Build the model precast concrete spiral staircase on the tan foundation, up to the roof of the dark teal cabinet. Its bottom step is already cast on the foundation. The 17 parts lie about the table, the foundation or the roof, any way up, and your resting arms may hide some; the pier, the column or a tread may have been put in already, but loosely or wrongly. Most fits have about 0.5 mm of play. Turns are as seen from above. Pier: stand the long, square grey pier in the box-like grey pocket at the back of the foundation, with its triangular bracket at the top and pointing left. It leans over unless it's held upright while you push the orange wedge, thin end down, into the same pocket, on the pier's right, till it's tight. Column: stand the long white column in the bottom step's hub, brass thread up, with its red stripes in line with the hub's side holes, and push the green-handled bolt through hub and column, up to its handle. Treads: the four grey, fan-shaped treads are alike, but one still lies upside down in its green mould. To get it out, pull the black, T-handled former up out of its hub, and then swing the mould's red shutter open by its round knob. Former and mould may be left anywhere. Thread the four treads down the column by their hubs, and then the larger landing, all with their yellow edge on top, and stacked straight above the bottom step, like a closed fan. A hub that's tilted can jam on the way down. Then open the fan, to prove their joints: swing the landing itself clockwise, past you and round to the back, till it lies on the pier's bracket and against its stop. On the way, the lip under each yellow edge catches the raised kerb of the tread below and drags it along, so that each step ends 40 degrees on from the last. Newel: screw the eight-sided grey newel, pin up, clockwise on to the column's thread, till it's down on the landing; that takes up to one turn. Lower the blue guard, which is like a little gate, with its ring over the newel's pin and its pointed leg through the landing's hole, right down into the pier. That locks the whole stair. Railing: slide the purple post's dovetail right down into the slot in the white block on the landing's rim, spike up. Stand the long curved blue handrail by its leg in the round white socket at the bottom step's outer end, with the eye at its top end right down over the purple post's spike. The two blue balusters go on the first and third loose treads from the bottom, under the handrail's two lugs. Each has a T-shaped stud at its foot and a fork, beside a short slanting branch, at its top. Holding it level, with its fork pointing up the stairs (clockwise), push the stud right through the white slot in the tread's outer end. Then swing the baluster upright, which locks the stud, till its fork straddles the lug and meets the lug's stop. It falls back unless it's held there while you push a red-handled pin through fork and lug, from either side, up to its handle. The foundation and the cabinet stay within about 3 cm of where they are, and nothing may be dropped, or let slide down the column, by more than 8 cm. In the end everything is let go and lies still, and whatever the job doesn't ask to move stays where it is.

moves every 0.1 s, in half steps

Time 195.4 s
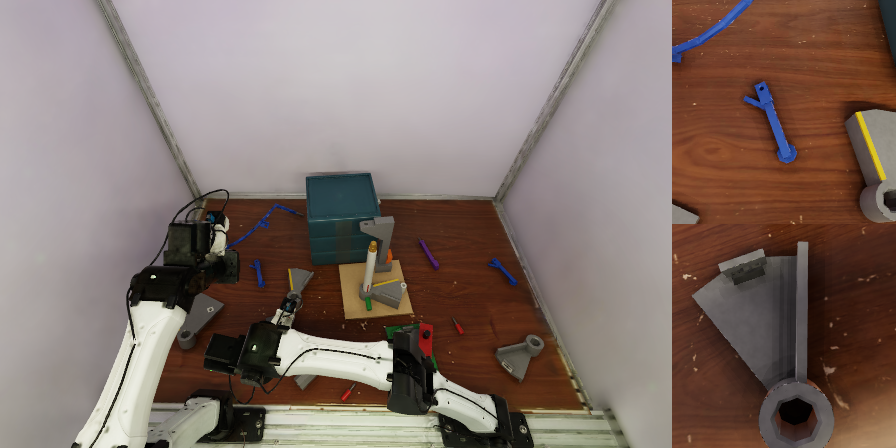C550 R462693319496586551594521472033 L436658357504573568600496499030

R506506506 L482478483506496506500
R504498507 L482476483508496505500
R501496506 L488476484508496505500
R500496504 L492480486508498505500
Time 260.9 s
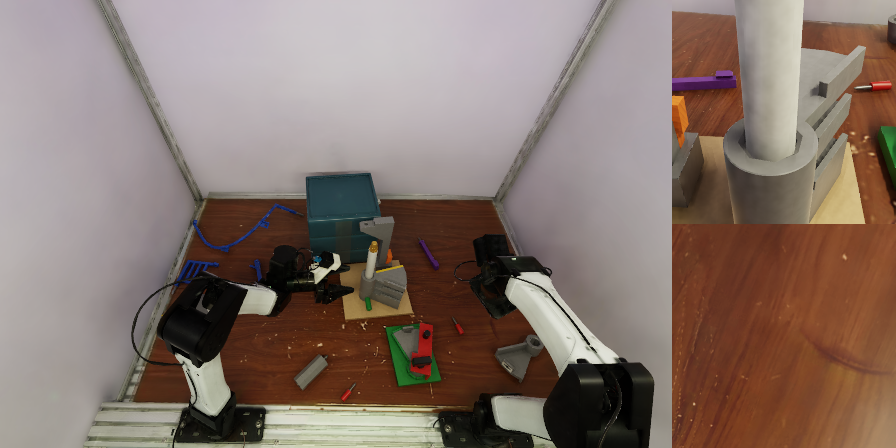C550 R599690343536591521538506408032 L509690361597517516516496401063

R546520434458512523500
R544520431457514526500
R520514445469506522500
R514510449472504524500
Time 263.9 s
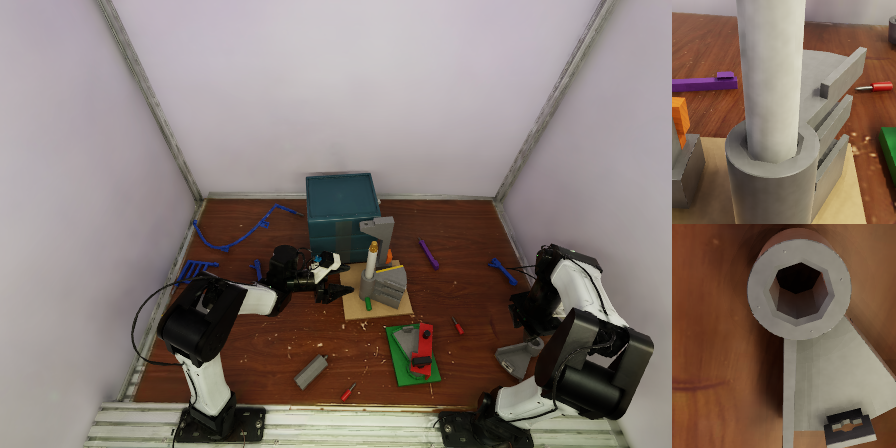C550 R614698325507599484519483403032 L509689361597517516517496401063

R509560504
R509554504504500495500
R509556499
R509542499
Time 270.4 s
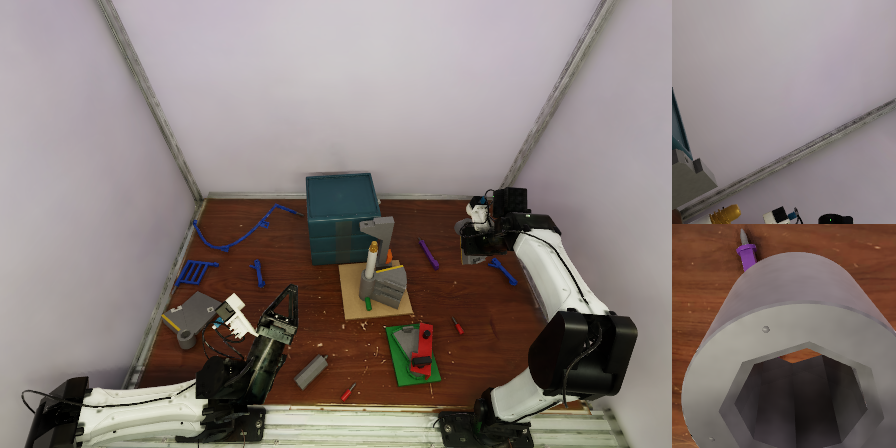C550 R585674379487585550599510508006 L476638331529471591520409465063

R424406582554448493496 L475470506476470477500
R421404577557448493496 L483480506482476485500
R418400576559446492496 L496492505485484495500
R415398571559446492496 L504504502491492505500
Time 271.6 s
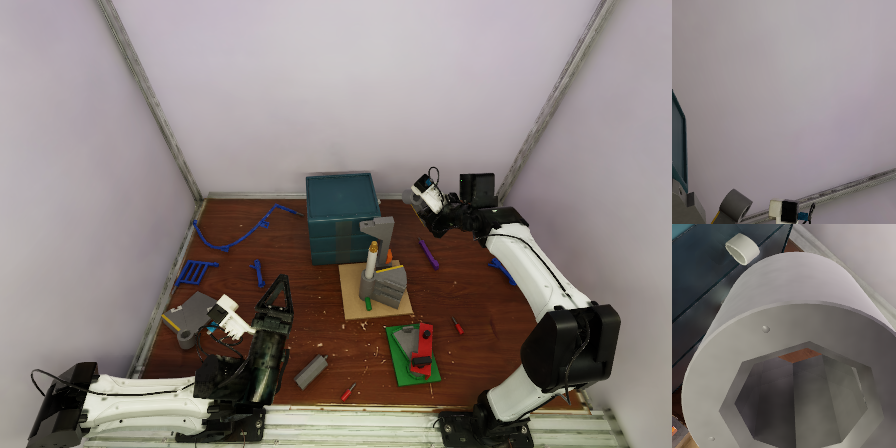C550 R554658396458561567571476566006 L473633332514479597513404477063

R404382531568450496496 L504504500
R402382525568452496496
R404382519569452498496
R402380513571454497496
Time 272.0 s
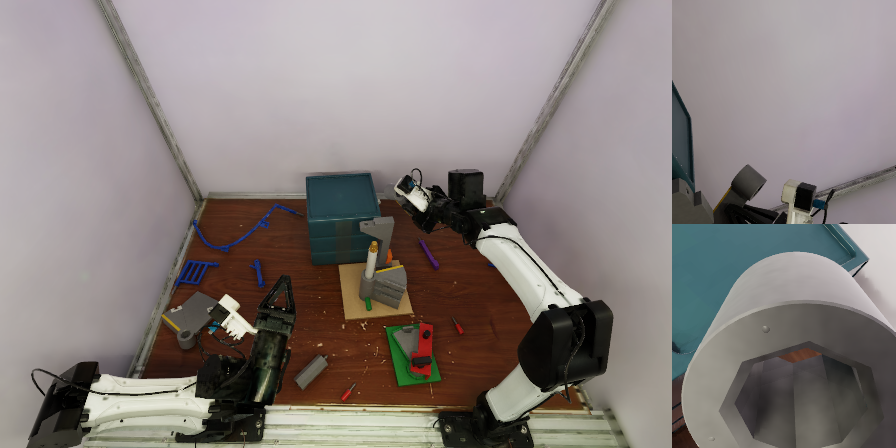C550 R542652398447551568555459573006 L473634332515479597516404477063

R406380508572454498496
R405384502572454498496
R405390495572456498496
R406396488570456499496
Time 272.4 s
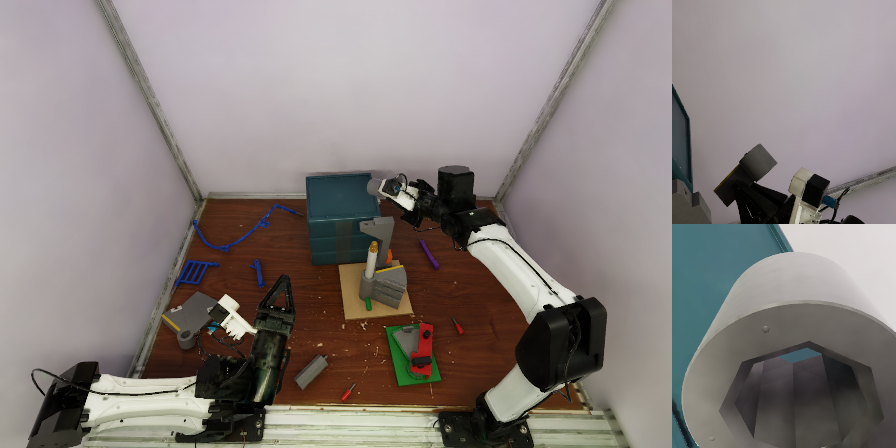C550 R531645399437539567538441571006 L473634332515479597515404476063

R407400482570456499496
R410406476570458499496
R412412472571458501496
R415414465571460501496
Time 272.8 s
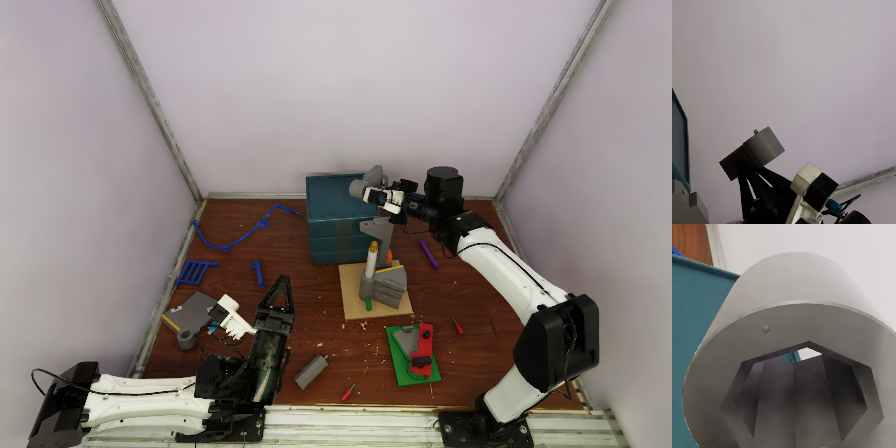C550 R519639396427528562523424561006 L473633332515478597514404476063

R415412461572460503496
R419410456573462504496
R420410450573462504496
R424414446574462506496
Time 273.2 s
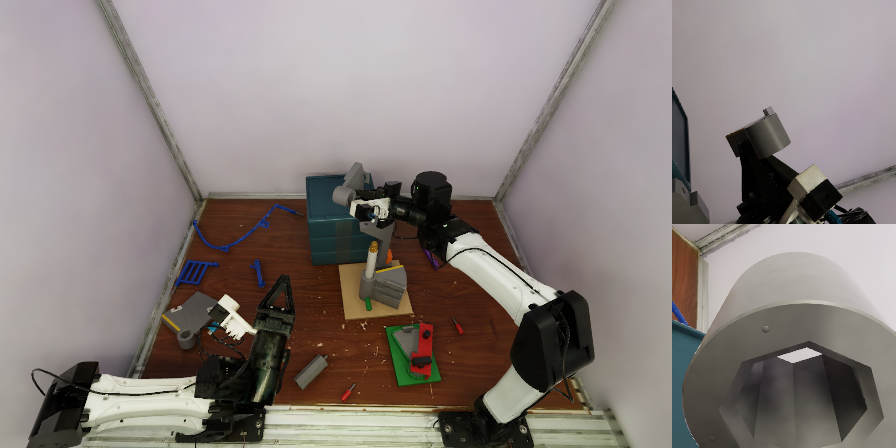C550 R508635392418517554511411544006 L473634332515478596515404476063

R427418442574464506496
R429422438575464508496
R431424434575466508496
R435424429576468510496
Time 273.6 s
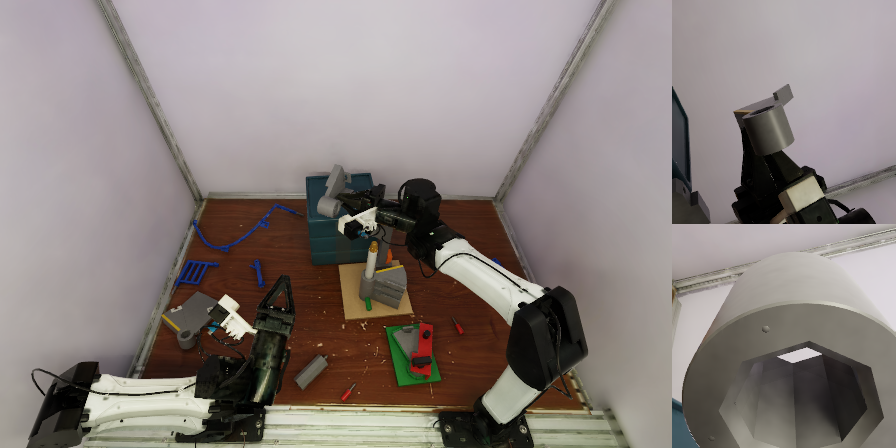C550 R497633385410506544504403522006 L473634332515478596515404476063

R440426424577468511496
R445430421577470514496
R448432419577470514496
R453438419572472514496
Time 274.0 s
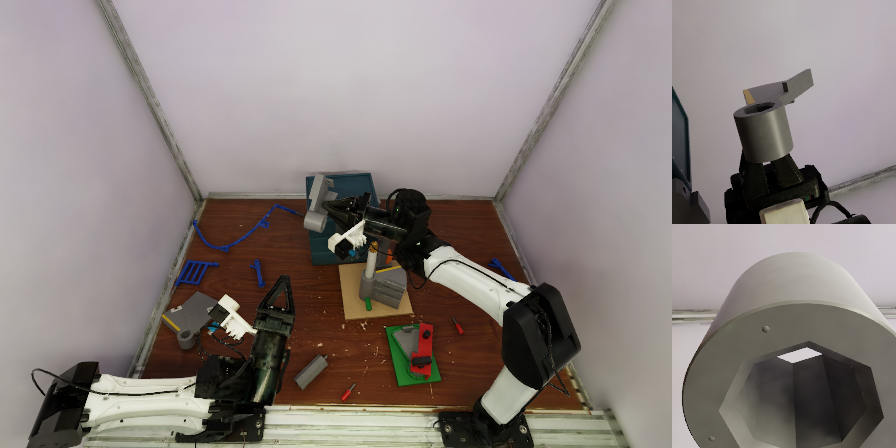C550 R488631377405497532503400497006 L473634332515478596515404476063

R460440424568476515496
R472442431560478517496
R478446438553482517496
R483450445545484517496
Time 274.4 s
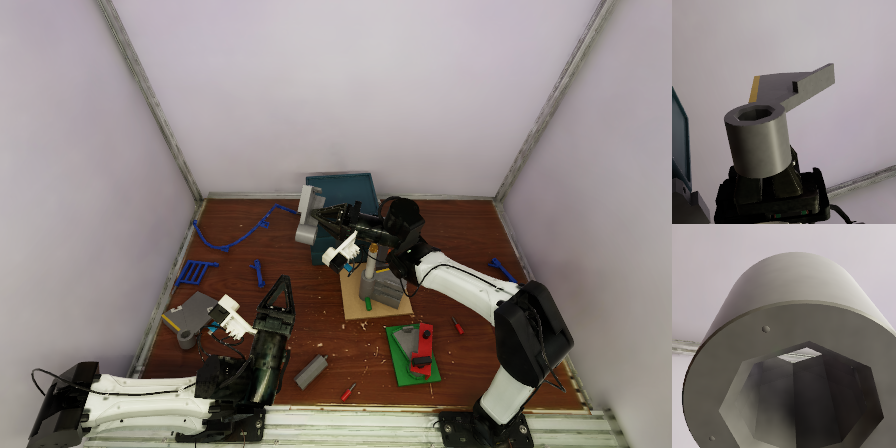C550 R483630370403490522505403478006 L473634332515478596515404476063

R486452450540486515496
R488456453534488514496
R492456456532490513496
R493462458527490514496
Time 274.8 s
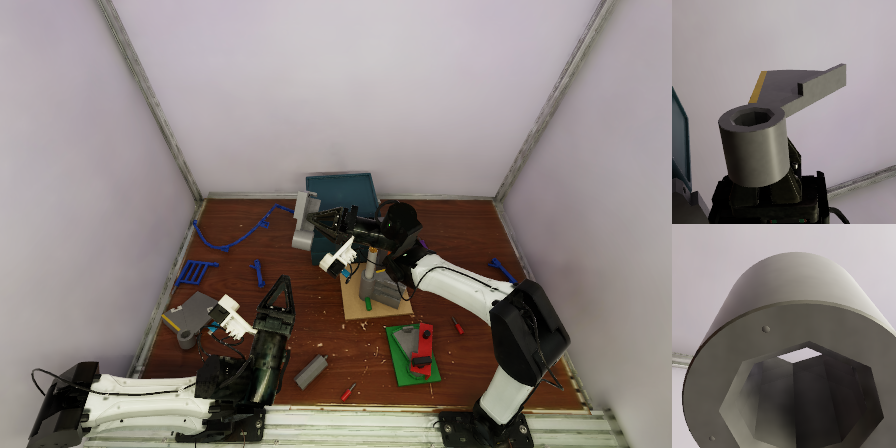C550 R481630367402487517507405470006 L473634332515478596515404476063

R491466459524490513496
R491468463522490512496
R493466466521492511496
R497462469519492512496
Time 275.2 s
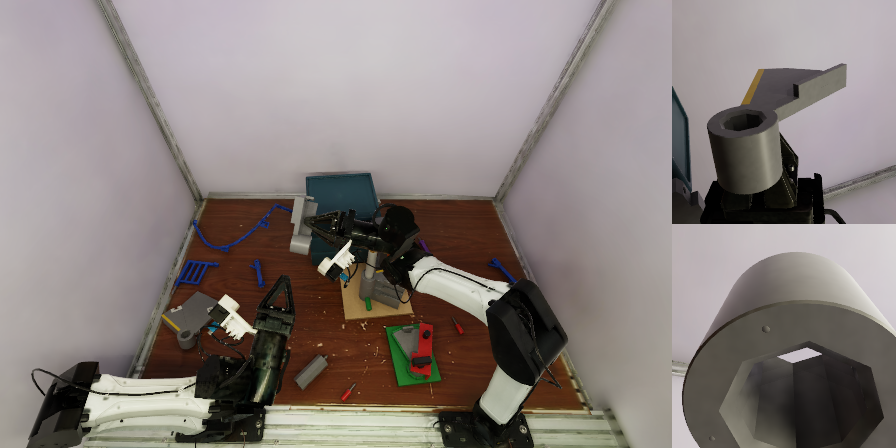C550 R480631365402486515508406467006 L473634332515478596515404476063

R501458471517494513496
R501458471516494511496
R502460473516494511496
R500460474516494511496
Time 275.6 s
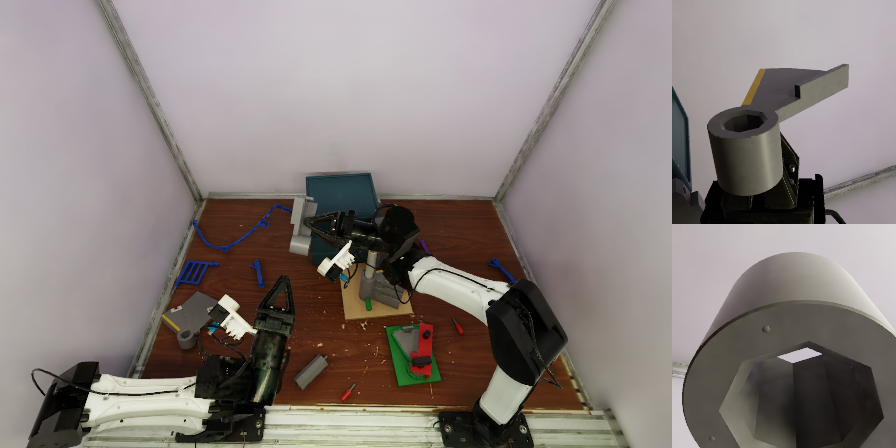C550 R479630364402486514509406466006 L473634332515478596515404476063

R501460476515494512496
R504464479513496510496
R506470487510498508496
R506478491506500506496
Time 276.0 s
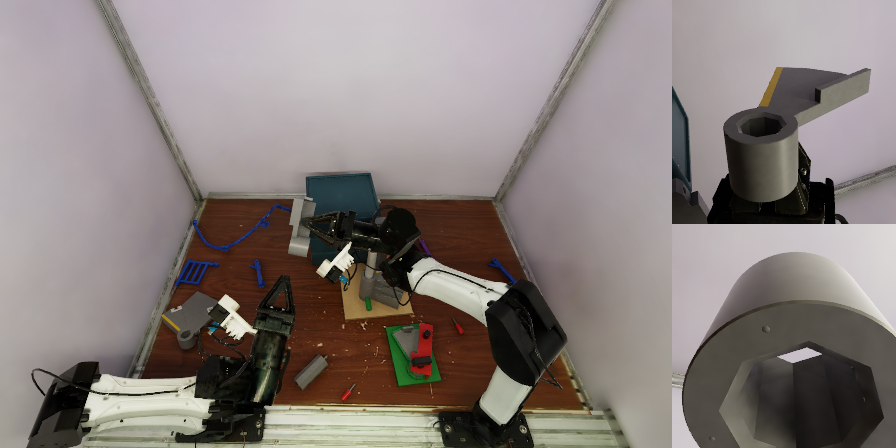C550 R479628362402482511513409462006 L473634332515478596515404476063

R504482495
R504486495
R503490498
R502492499
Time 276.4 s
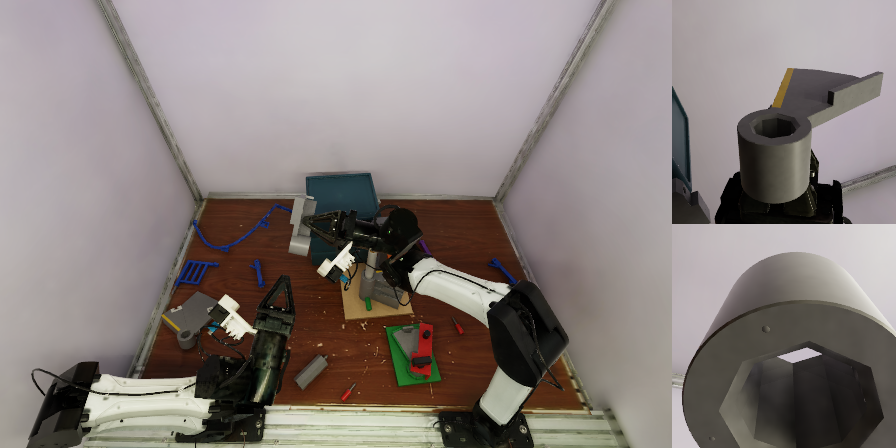C550 R480626361403480511514410460006 L473634332515478596515404476063

hold
hold
hold
hold
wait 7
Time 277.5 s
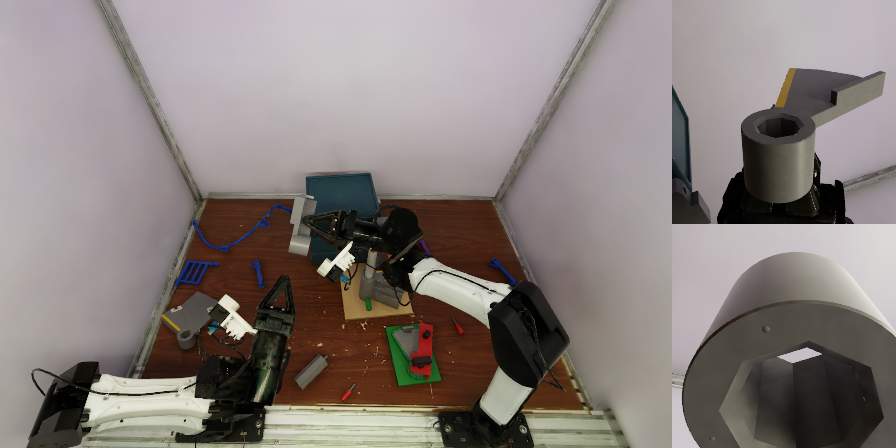C550 R480625361403480511514409460006 L473634332515478596515404476063

hold
hold
hold
L516500523498506501500
L531502547498510504500
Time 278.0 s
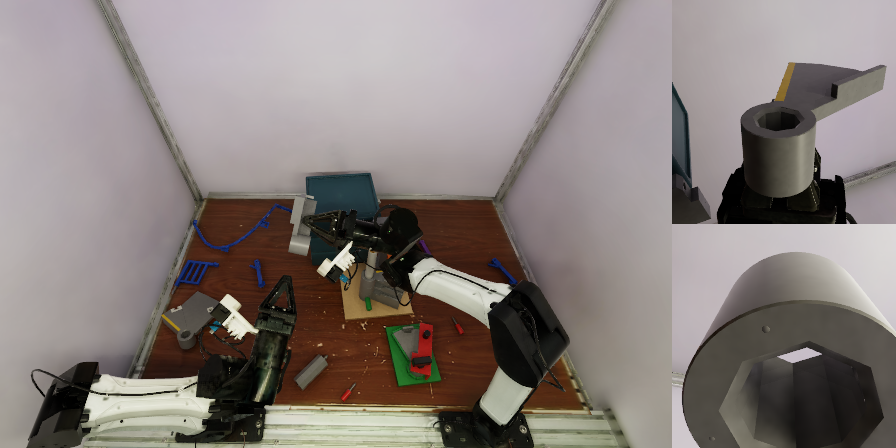C550 R480626362403480512514409461006 L474635333516479596516404476063

L530490568497508502500
L528476569498510497500
L524474551500510493500
L521478541500510493500
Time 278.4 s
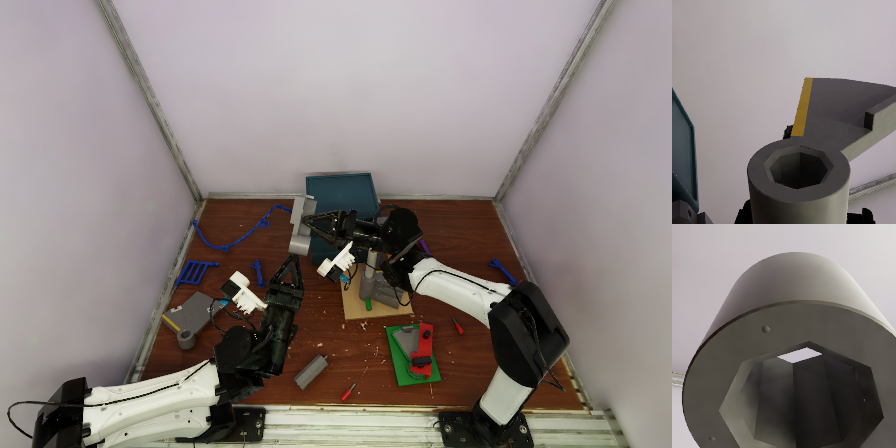C550 R480626362403480512514409461006 L477634344517481597520405478063

L514476534502506492500
L502466527503502489500
L500464523504502488500
L499468522504500488500
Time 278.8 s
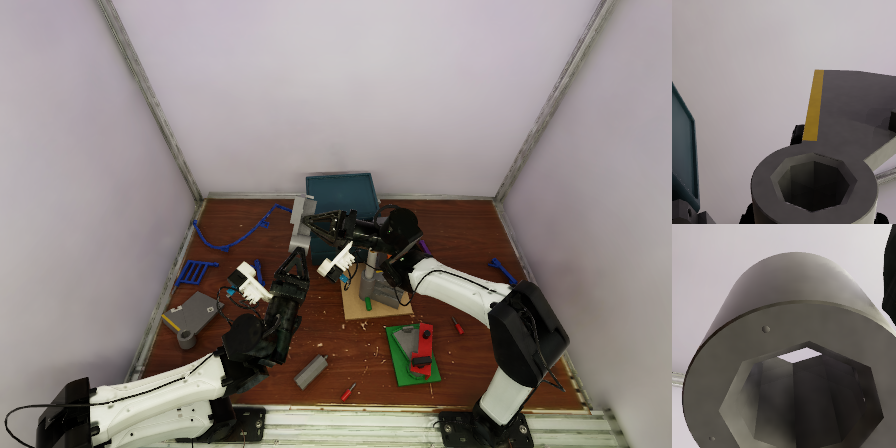C550 R480626362403480512514409461006 L479634348519482597520404478063

L497468523504500488500
L497468518503500489500
R500500496 L495470519504498491500
R500500496 L494472520504496491500
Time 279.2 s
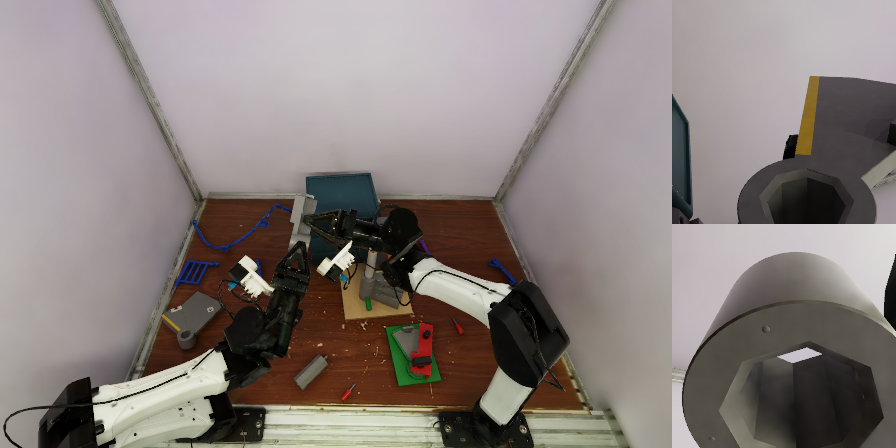C550 R480626362403480513513409461006 L479633351519481596519404478063

R500498496 L492474521504494491500
R500498496 L489474521504494491500
R500498496 L489476516502494492500
R501498497 L488476512502494492500
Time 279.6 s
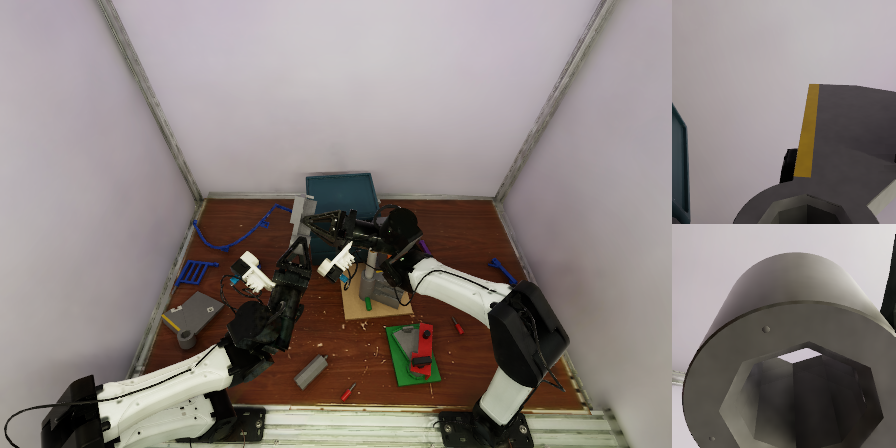C550 R480626362403481512513409461006 L480632353519481596519404478063

L488478507502496492500
L488478507502496492500
L487478506502496492500
L487478506502494492500
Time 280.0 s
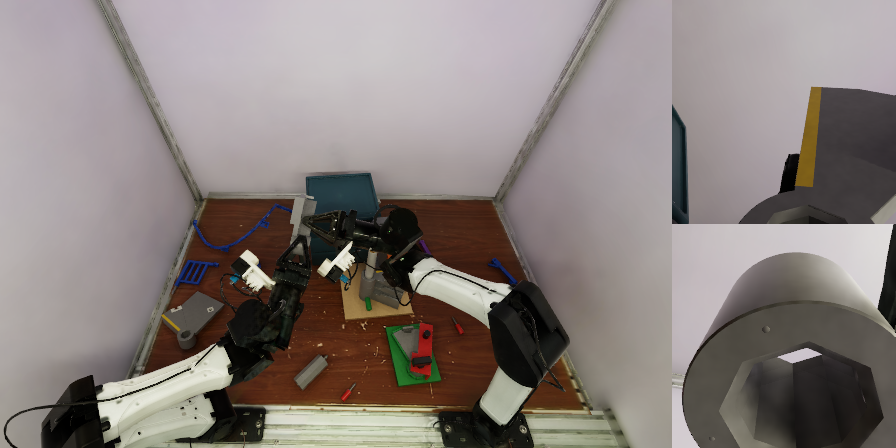C550 R480626361403480511514409461006 L479632353519481596518404478063

L489480505502494492500
L491484501503496493500
R499502503 L494490501501496494500
R499504503 L496494500
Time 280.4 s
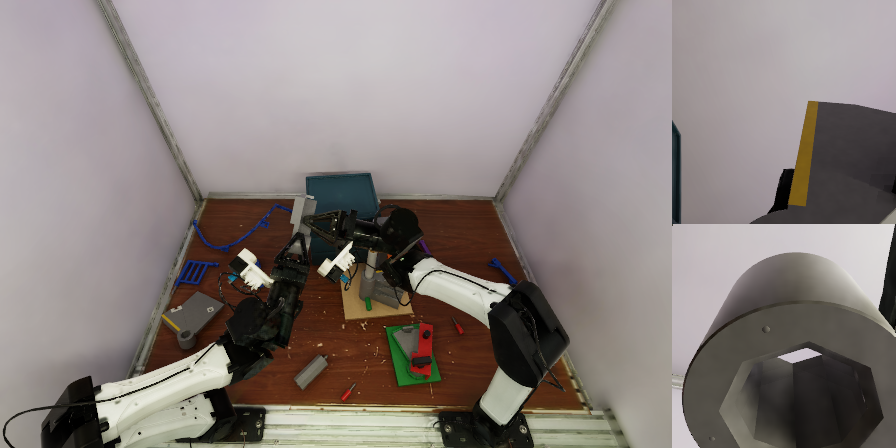C550 R480625361403480511514410460006 L479630354517481597517404478063

R499504503 L497494499
R499504503 L497494499
R499504503 L497496499
R499504503 L500496500
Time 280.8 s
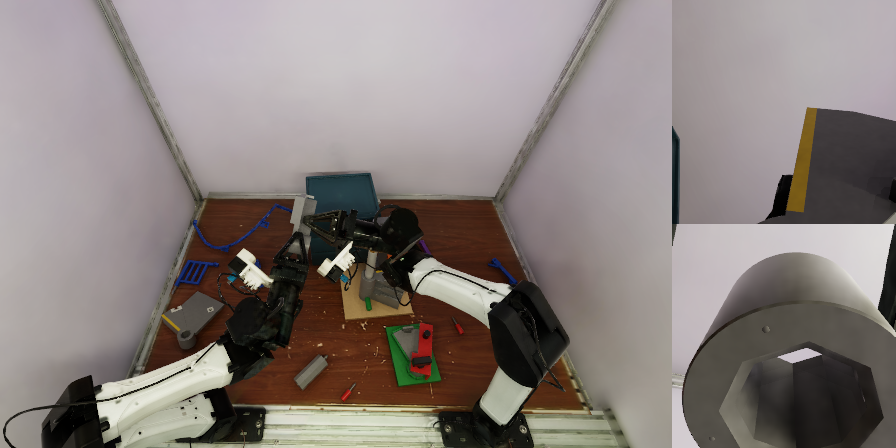C550 R480625361403480511514410460006 L478630354515480597516404478063

R499504503
R499504503
hold
hold
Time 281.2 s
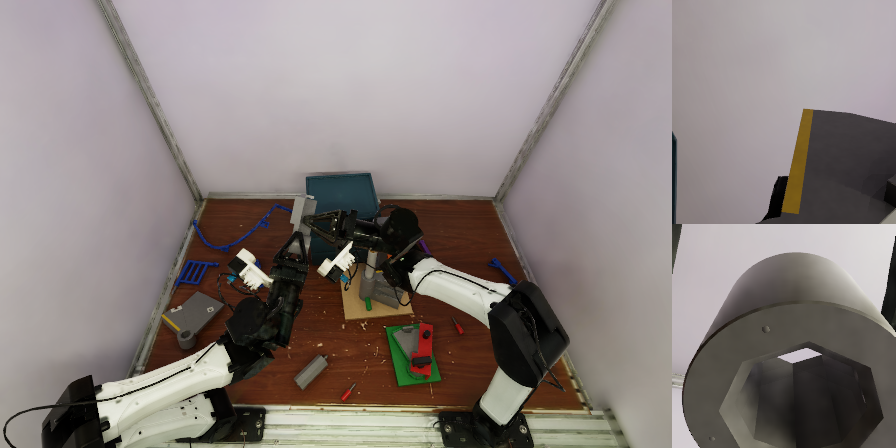C550 R480625361403480511514409460006 L478629354515480597515404478063

hold
hold
hold
hold
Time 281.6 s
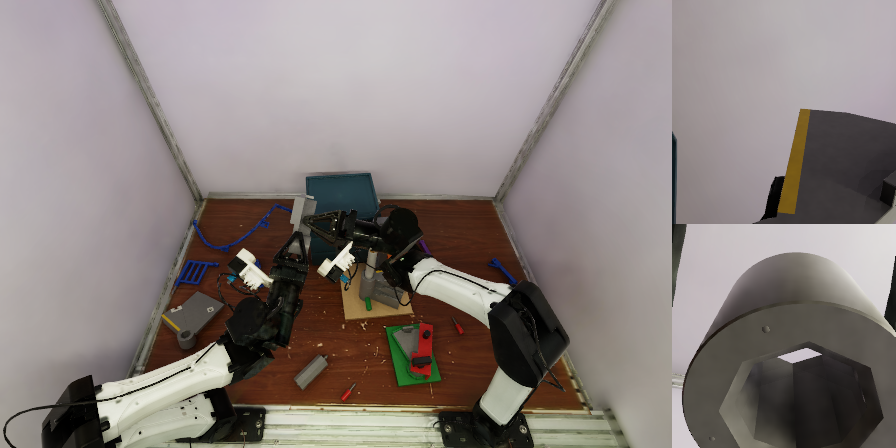C550 R480625361403480511514409460006 L478629354515480597515404478063

L502500499501502502460
L502500499501502502460
L502504499499500503460
R501496497509500499496 L502506499499500503460
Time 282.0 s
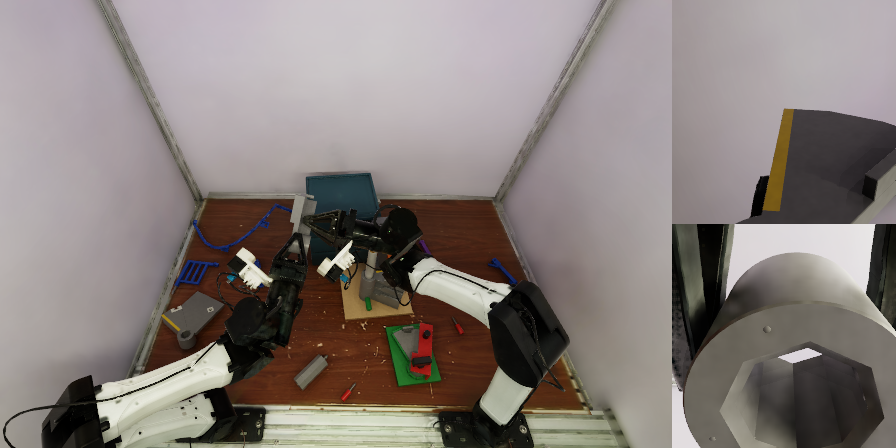C550 R480626362403481512514408464006 L478629354516479596514404476042

R501496497509500499496 L502506499499500503460
R501496497509500499496 L502506499499500503460
R501496497509500499496 L500506500
R501496497507500500496 L500506500
R501496497507500500496 L500506500
R501498497507500500496 L502508499
R501498497507500500496 L500508500
R501498497507500500496 L500508500
R501498497507500500496 L500508500
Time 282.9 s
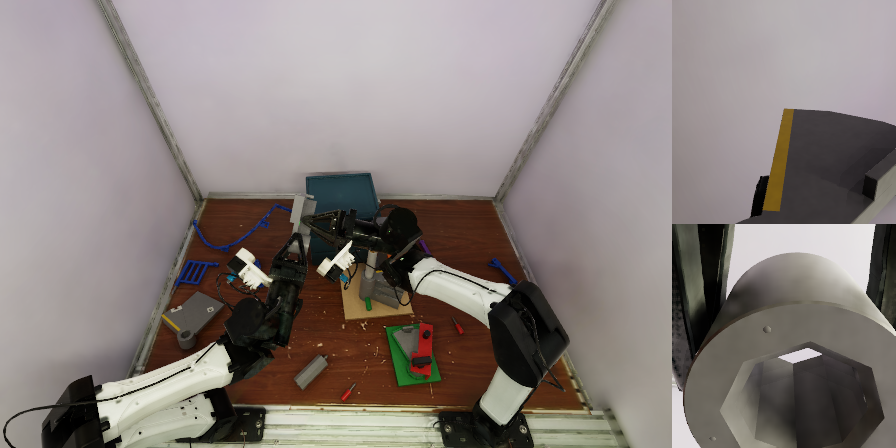C550 R479626362403481512514408464006 L478628354515478596514404476042

R502498499506500499496 L503508501
L501508502
L501506502
L501506502
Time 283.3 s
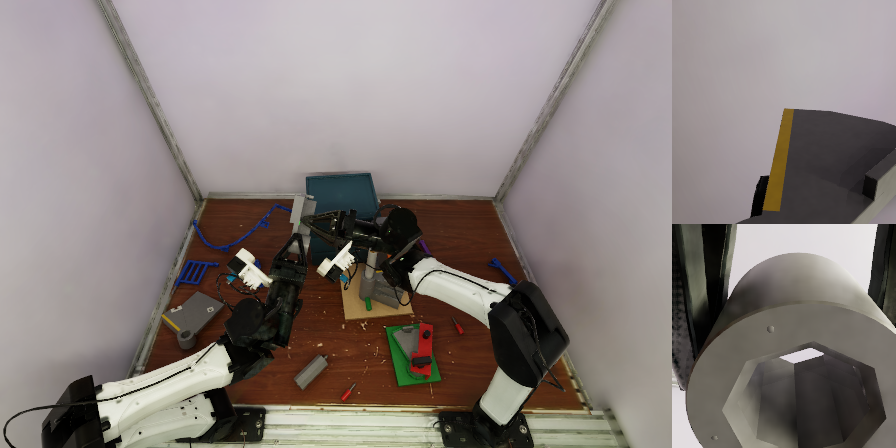C550 R479626362403481512513408463006 L478629354515478596514404476042

L501506502
L501506502
L501506502
L501506502
R501496497 L501506502
L503506501
L503504501
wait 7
R502498499501500502516
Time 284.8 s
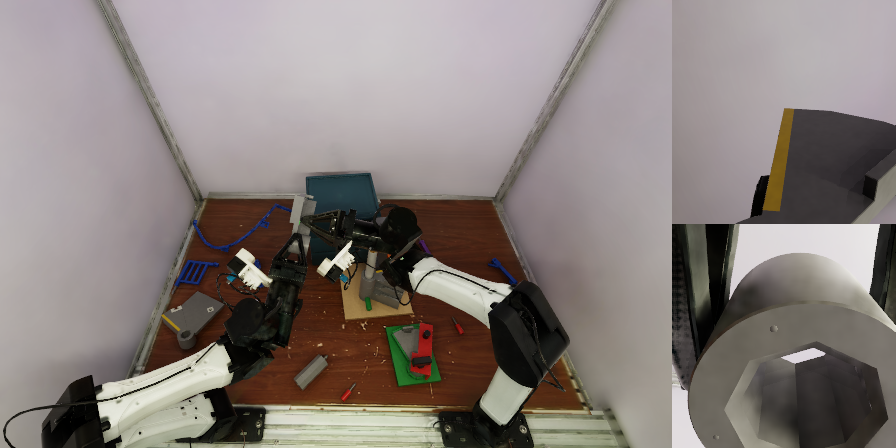C550 R479626362402481512513409461007 L478629354515478596514404476042

R501498497501500502516
R502496499495498503512
R501498502482498504500
R501498502477496505500 L499494498
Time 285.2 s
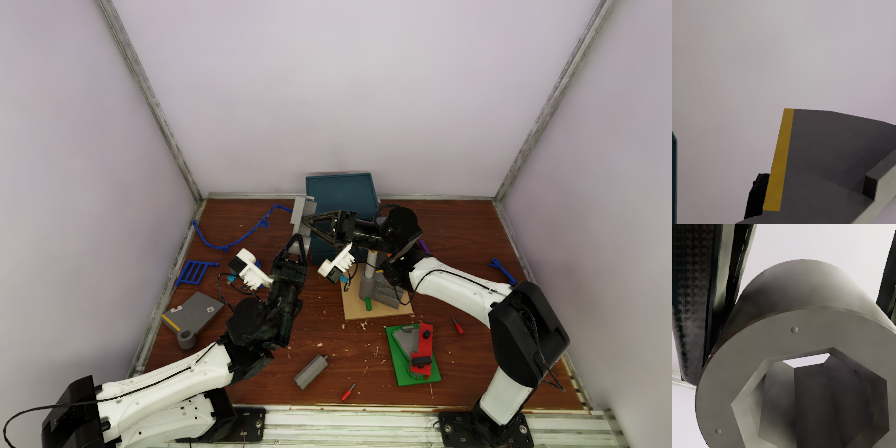C550 R479626361402482511511413452021 L478630354515480597516404477042

R501498502477496505500 L499496498
R501498502477496505500 L500496500
R501498502480498505500
R501500502482498504500
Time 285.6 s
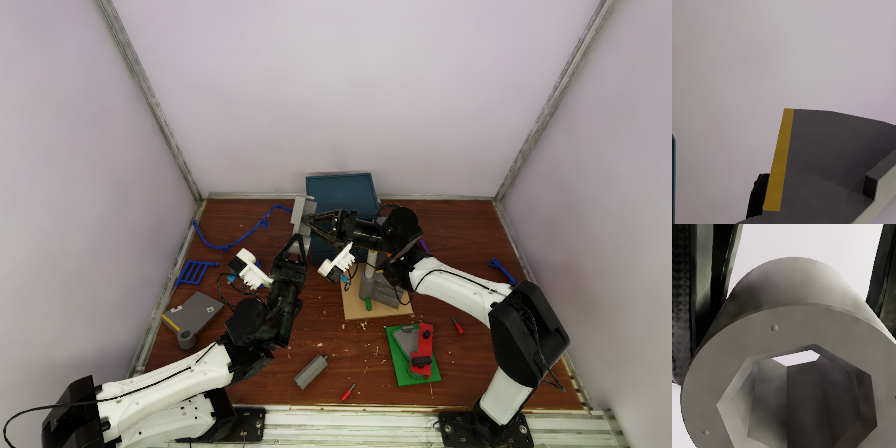C550 R480625361402481511513411456021 L478629354516479597515404477042

R501502502485498502500
R499502503488498500500
R499502503491500501500
hold
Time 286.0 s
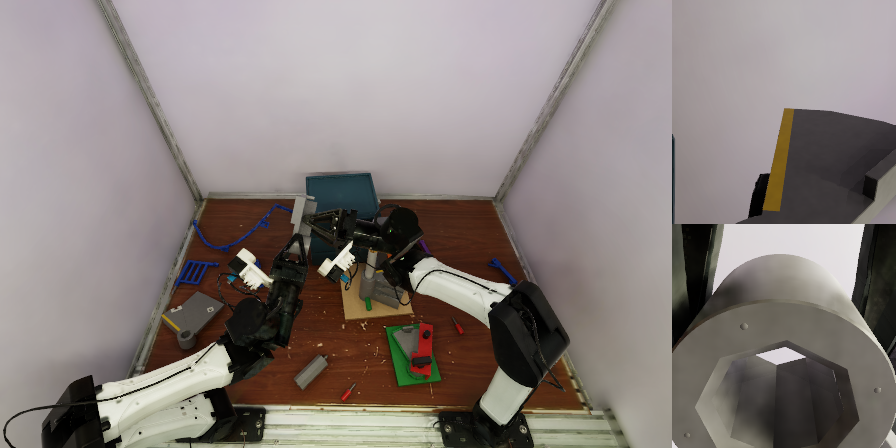C550 R480625361403480511514409460021 L478629354516479597515404477042

R522506498498500501500
R542508495
R541508491
R544502487 L492490498
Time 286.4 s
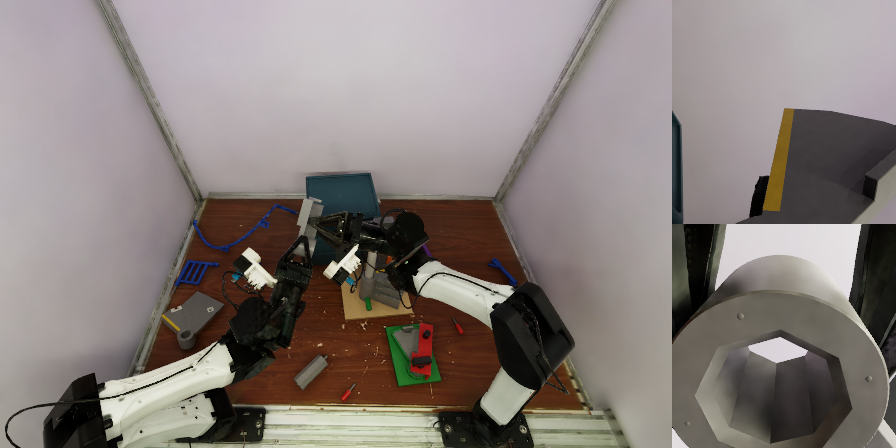C550 R483627361403480512514409462021 L481631354520481596518404477042

R542498488 L483486499502494492490
R543500490 L478486499502492492490
R539500490 L478486499502492492490
R533500489 L481488500503494493490
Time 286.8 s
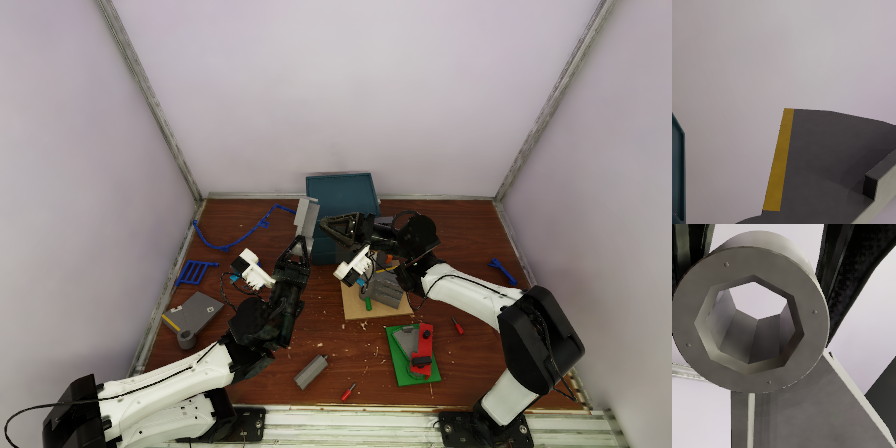C550 R489625360403477511517411458021 L478631354515482597518404479042

R526510493 L492488498503498493490
R517538501491496489500 L506484494504506495490
R511556510484498486500 L512484493505510497490
R510560513481498484500 L512486493505510497490
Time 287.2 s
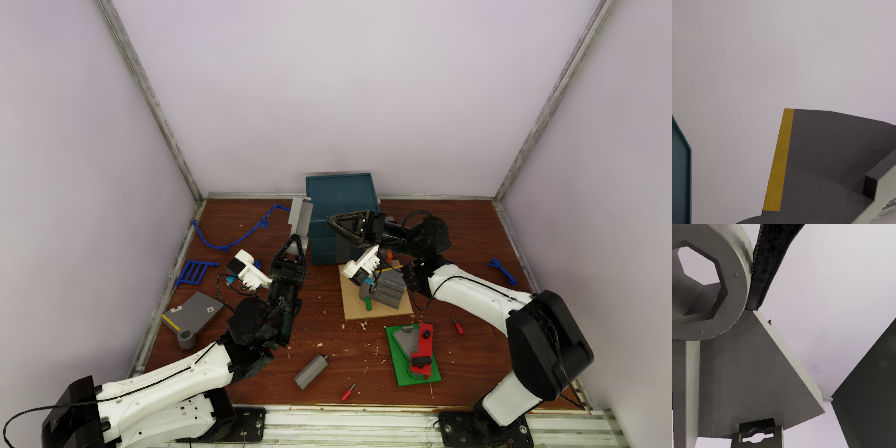C550 R493622358404474510519413454021 L476631355512482598518404480042

R506554510482498485500 L513488494505510497490
R504548510483498487500 L511490495503508498490
R501548509483498487500 L508492498503504498490
R498550508481498488500 L503494498
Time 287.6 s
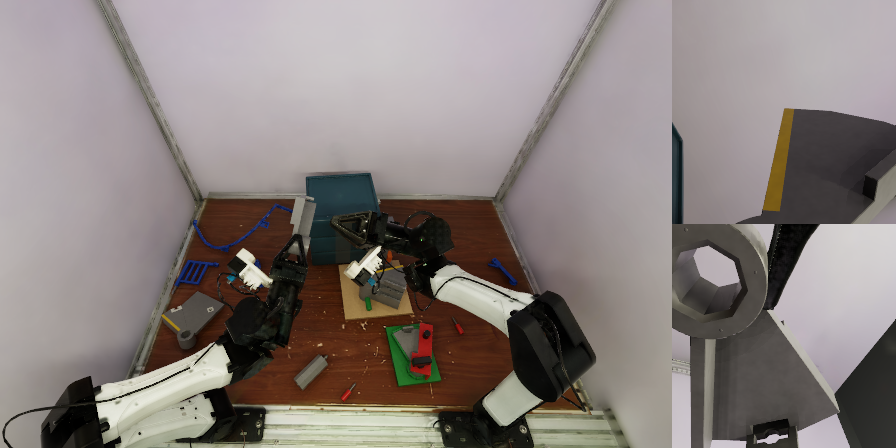C550 R494623358404474510519413454021 L478630354515480597517404478042

R497548511481498488500 L502494499
R497548511483500487500
R497546511483500487500
R496546512483500487500
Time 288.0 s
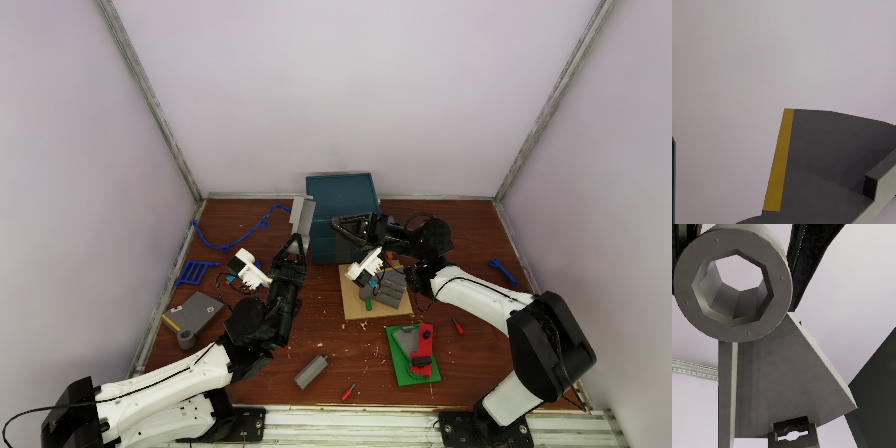C550 R495625359403476510517412456021 L477629354515479597515404477042

R496536509487500490500
R495526508490500492500
R496518505494500494500
R498512504
